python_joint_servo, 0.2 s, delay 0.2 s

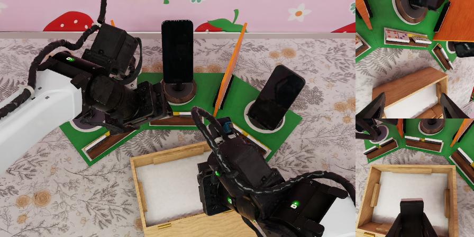R joints 49 80 49 -18 10 29, 266 -48 136, 55 37 -75, 33 -92 -21, 26. L joints -26 111 91 -45 18 -37, 392 60 142, 23 -45 -86, 7 -88 48, 76. Camera 6 7 759, 53 0 -85, 0 -100 0
right.servo_j([0.850, 1.403, 0.857, -0.323, 0.169, 0.508])
right.gripper.move(0.026)
left.servo_j([-0.457, 1.935, 1.588, -0.794, 0.309, -0.641])
left.gripper.move(0.076)

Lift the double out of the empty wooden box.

right.servo_j([0.894, 1.333, 0.619, 0.312, 0.229, 0.545])
right.gripper.move(0.020)
left.servo_j([-0.348, 1.882, 1.583, -0.864, 0.753, -0.673])
